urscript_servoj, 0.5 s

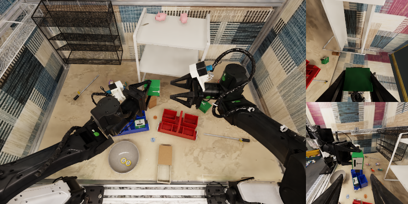R joints 13 85 52 29 -73 1, 315 -68 301, 7 100 -3, 99 -8 -9, 62. L joints -46 73 44 27 -11 -95, 324 22 300, 82 -57 -6, 10 4 99, 46. Camera -2 0 744, 52 1 -86, 0 -100 -1
servoj([0.2274, 1.4765, 0.9127, 0.4975, -1.2760, 0.0179]) # right
rq_move(86) # right
servoj([-0.8013, 1.2799, 0.7672, 0.4715, -0.1870, -1.6515]) # left
rq_move(130) # left

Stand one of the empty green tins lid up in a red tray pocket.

servoj([0.2622, 1.4776, 0.9499, 0.4460, -1.2170, 0.0159]) # right
rq_move(85) # right
servoj([-0.7997, 1.2845, 0.7706, 0.4627, -0.1873, -1.6474]) # left
rq_move(161) # left
